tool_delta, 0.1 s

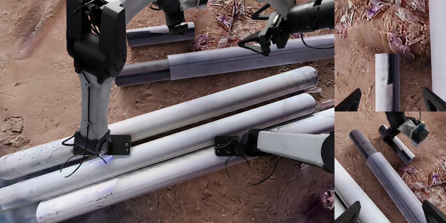R 230 384 293, -59 75 31, 47 1 88, 93. L 68 547 452, 44 88 20, 15 15 -98, 94. Camera 687, 2 98 18, 100 -2 0

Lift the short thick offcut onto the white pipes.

R500500500500500500501 L480490530500495500501
